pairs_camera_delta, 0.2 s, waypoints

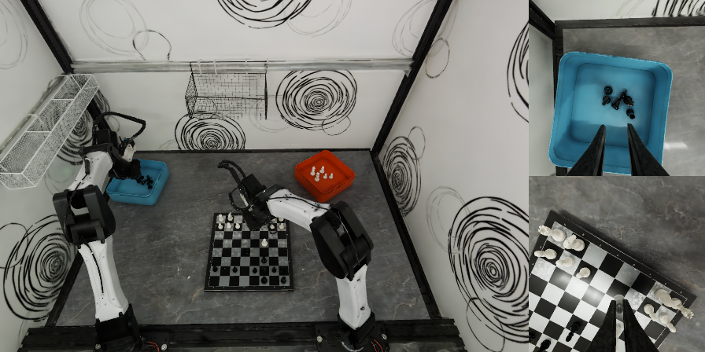R -29 158 951, -18 39 90, 86 -39 34, 8. L -498 -8 1051, 0 23 97, 100 1 0, 28. Camera 896, 0 -64 -77

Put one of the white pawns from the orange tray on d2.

R: position x=-2 y=-1 z=+0 rotation rx=+0.8 ry=+0.4 rz=+0.3 grip=-4 | L: position x=-12 y=-11 z=+15 rotation rx=+3.5 ry=+0.1 rz=-0.1 grip=+1
